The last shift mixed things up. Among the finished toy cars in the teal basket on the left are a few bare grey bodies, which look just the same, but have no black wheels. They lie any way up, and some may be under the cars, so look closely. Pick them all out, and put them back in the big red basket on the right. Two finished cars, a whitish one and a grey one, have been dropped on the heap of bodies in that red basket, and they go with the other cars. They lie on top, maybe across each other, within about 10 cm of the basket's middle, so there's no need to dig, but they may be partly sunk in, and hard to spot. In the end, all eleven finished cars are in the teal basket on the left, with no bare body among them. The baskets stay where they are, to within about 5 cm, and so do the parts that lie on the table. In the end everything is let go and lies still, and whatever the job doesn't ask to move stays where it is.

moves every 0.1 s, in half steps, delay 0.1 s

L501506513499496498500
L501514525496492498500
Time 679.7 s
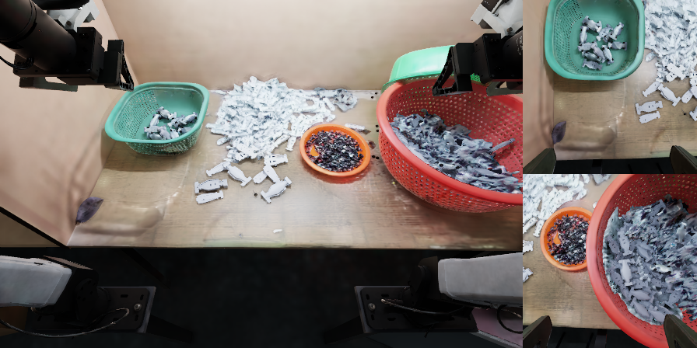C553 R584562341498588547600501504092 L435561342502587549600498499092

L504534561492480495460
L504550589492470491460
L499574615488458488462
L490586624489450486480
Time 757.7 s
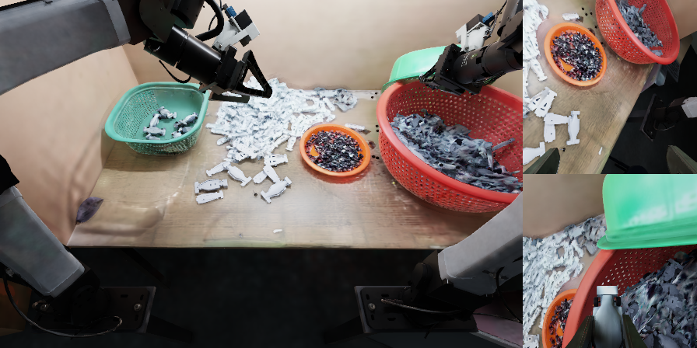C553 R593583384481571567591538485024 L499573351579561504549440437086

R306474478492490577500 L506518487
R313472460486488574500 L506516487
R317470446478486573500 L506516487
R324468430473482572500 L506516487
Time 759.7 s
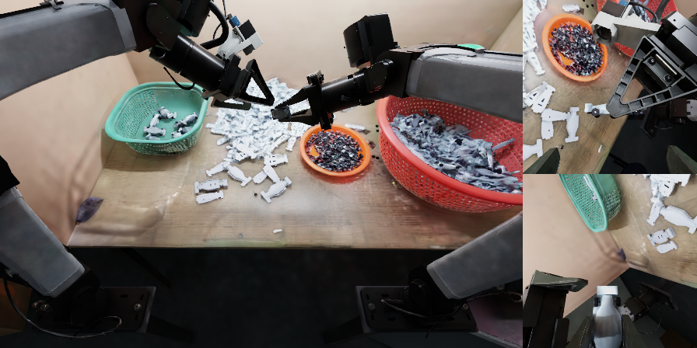C553 R508582351412545510535580451024 L500576350578562502550439438086

R497512490490496503500 L499494498
R497512490492496502500 L499494498
R497512490492496502500 L499494498
R498512492492498502500 L499494498
R498512492492498502500 L499494498
R498512492492498502500 L499494498
R497512490492498502500 L499494498
R497512490492498502500 L499494498
R498512492492498502500 L499494498
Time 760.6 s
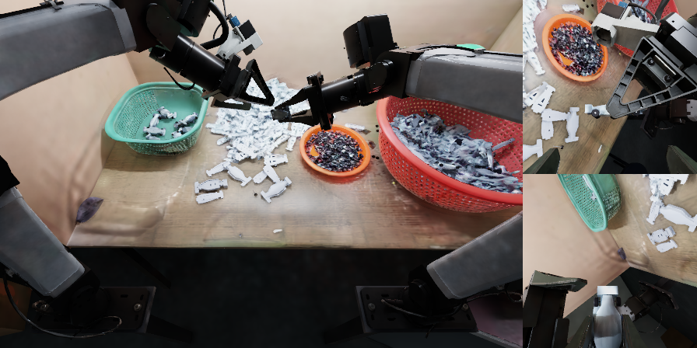C553 R508582351411545510535579450024 L500576350578562502550439438086

R499510494495498503500 L499494498
R497508495495498503500 L500496500
R497508495495498503500
R497508495
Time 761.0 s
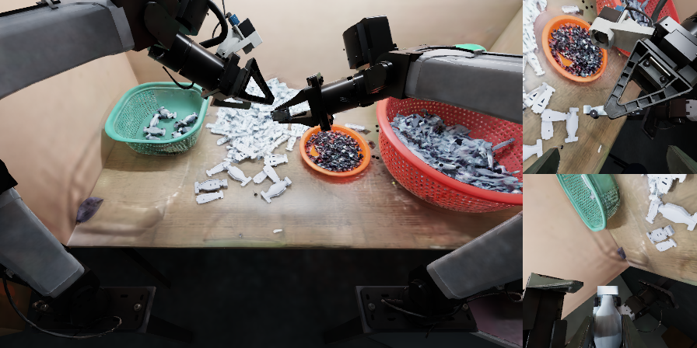C553 R508582351411545509535579450024 L500575349578562502550439438086

R497508495
R499508494
R499508494
R497508495
R497508495
R499504498498498501500 L507504500
R500500500500500500500 L513510499502502499500
L527522498
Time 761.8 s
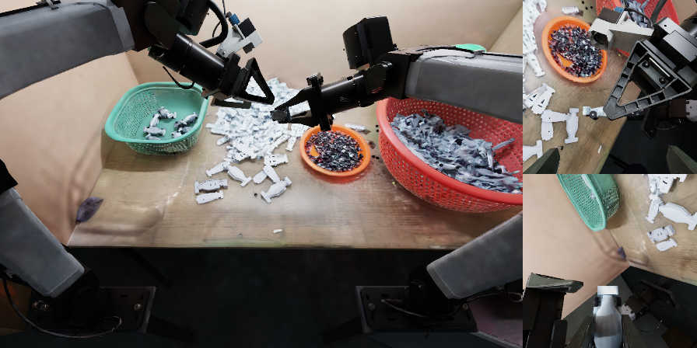C553 R508582351411545509535579449024 L501575350579561503549440437086

L532536495499502503500
L536542495
L535548500496500505500
L528550504493498504500
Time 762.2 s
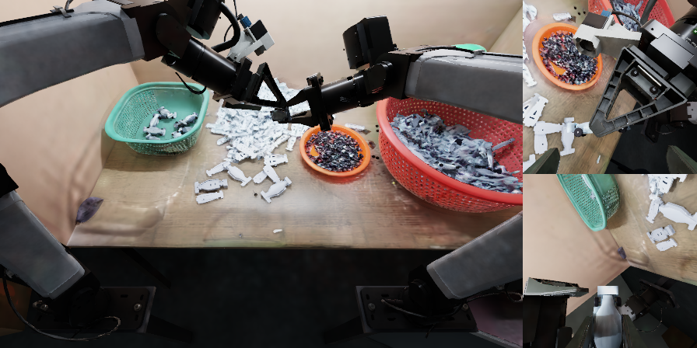C553 R508582351411545509535579449024 L506576348580560504546442433086

L519552505490498506500
L510550506489498509494
L506542506491498508494
L506536506492498507488
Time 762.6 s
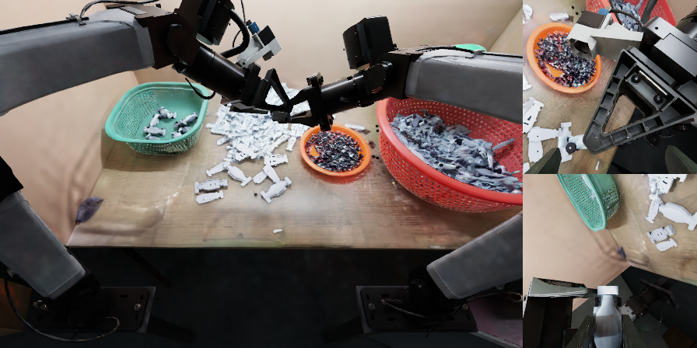C553 R508582351411545509535579449024 L509578348580560504547441434081

L504534507493498504488
L505532504493500504488
L507530500492502502488
L508526498491504501488
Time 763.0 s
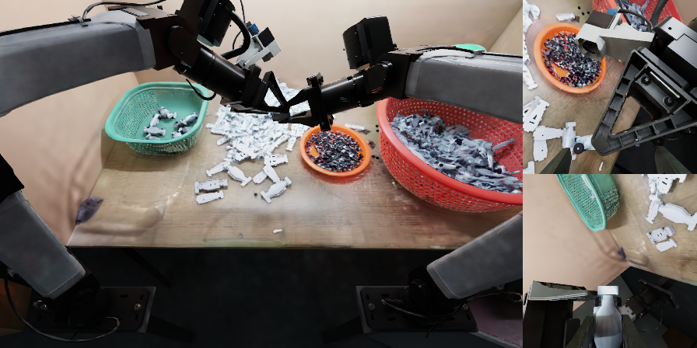C553 R508583351411545509535579449024 L509579350578562507550444434062

L509524495490504499488
L511522491490506499488
L513520490489508497488
R498498497 L513520490489508497488
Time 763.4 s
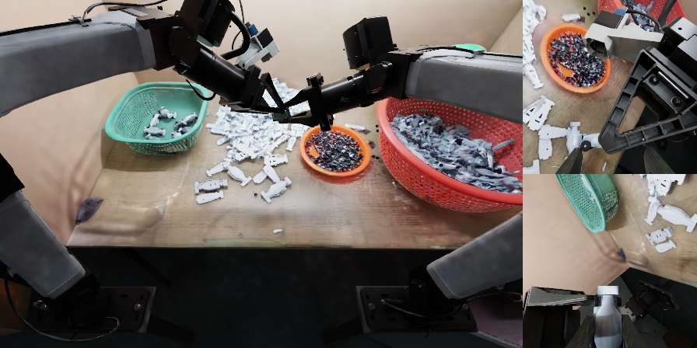C553 R508583351412546510535579449024 L508580350578562508551444435045

R498496497 L513520490489506497488
R497496495 L511522491490506499488
R497496495 L510522494490506499488
R497496495 L510524494491504501488
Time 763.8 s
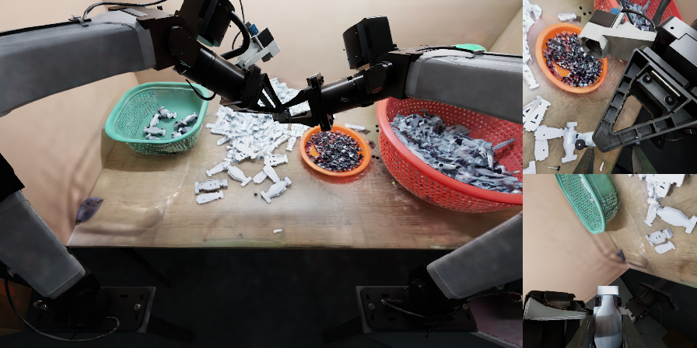C553 R508583351412546511535579449024 L508580350579561506550443435030

R497496495 L512524493491506501488
R497496495 L513522490490506499488
R494496494 L515520491492508498490
R494496494 L517518490491508496492
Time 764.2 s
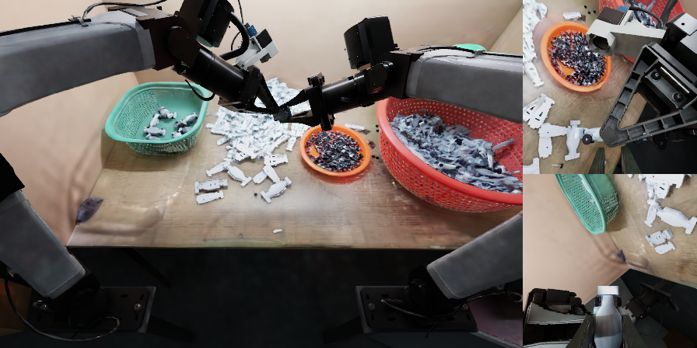C553 R509583352412546511535579449024 L507581351577563508552444436011

R493496492 L518516487491508496494
R492496491 L521514488491510496495
R492496491 L521514488492510495500
R492496491 L519512489492510495500
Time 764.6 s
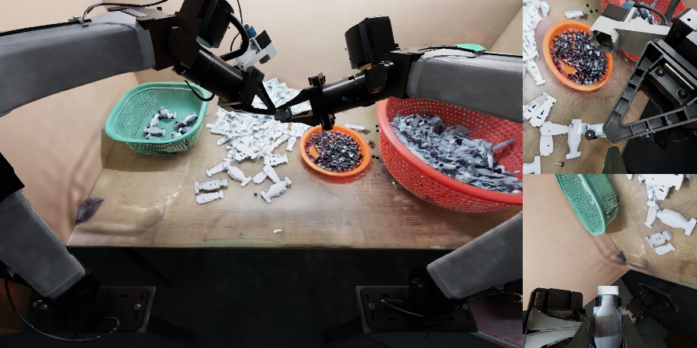C553 R509583352412546511535579449024 L507581350577563507552443436000

R492496491 L518514491493508497500
R492496491 L516514493493508497500
R492496491 L516516493493508497500
R497498495501498502500 L502508492493508497500
R500500500500500500500 L487500489493508497500
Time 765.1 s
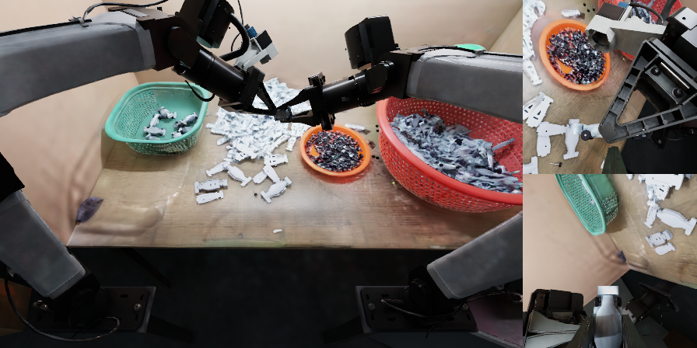C553 R509583352412546511535579449024 L508581350578563506551443436000

L486496497495506499530
R505502504 L489490504496506498530
R509504507 L490480515501504497540
R507504508 L494472525504502495540
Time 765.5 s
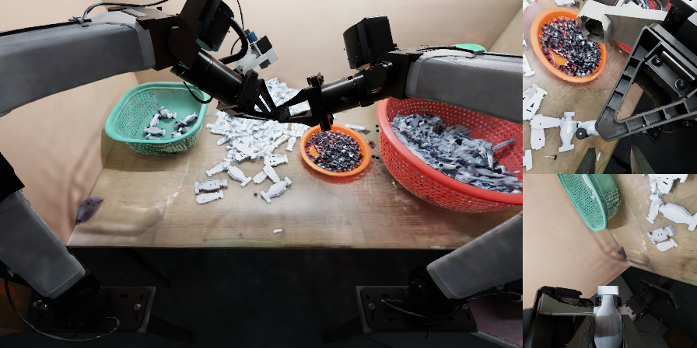C553 R508582351411545509535579450024 L506581347577564501550441437041

R508506509501504497500 L496478525504502495540
R508506509501506497500 L498492520501502497525
R508506509501506497500 L499500517499502498511
R510506508500506496500 L499504517
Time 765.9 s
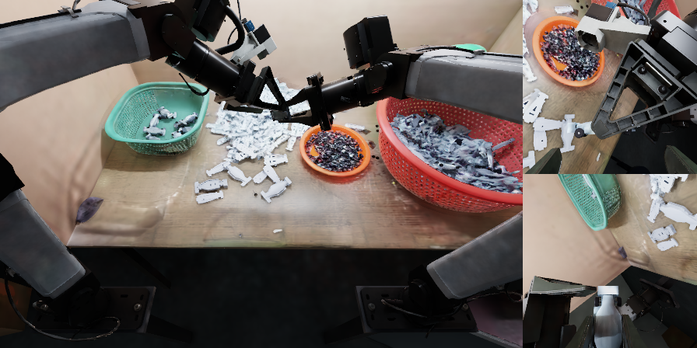C553 R508582351411544509534580450024 L506577348578562503549441435085

R509508507500506496500 L499504517
R509508507500506496500 L499504517
R509508507500506496500 L499504517
R509508507500506496500 L499504517
R510508508500506496500 L499504517
R510508508500506496500 L499506514
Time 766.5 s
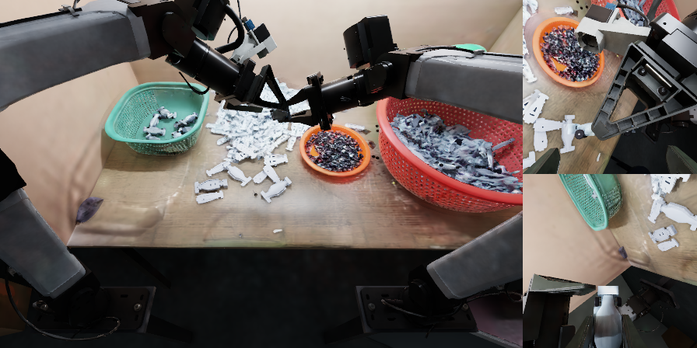C553 R508582351411544509534580450024 L506577349578562502549441436086

R509508507500506496500 L500504507
R509508507500506496500
R509508507500506496500
R509508507500506496500
